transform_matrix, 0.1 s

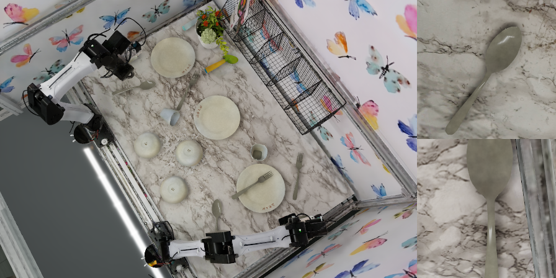R 442 -497 109, 14 -5 -99, -20 -98 2, 31. L 238 362 189, 24 5 -97, 21 -98 0, 43. Camera 197 -303 1445, 13 20 -97, 84 -54 0
right matrix: 0.969 -0.200 0.144 0.442 -0.195 -0.980 -0.047 -0.497 0.150 0.018 -0.988 0.109; gripper: 0.031
left matrix: 0.948 0.215 0.235 0.238 0.210 -0.977 0.047 0.362 0.240 0.005 -0.971 0.189; gripper: 0.043

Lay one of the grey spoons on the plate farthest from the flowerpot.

right matrix: 0.971 -0.177 0.162 0.445 -0.174 -0.984 -0.034 -0.500 0.165 0.005 -0.986 0.115; gripper: 0.032
left matrix: 0.948 0.215 0.236 0.238 0.210 -0.977 0.049 0.362 0.241 0.003 -0.971 0.189; gripper: 0.044
